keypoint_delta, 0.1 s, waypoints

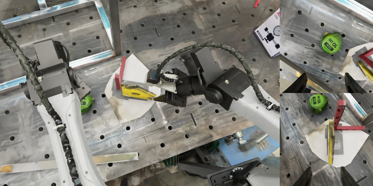R 96 621 185, -61 78 8, 15 1 99, 50. L -165 599 152, -15 98 12, 69 2 73, 66. Camera 743, 6 96 28, 100 -6 0

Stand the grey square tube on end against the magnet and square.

R528498474498498495500498504 L489517467489497503520503491
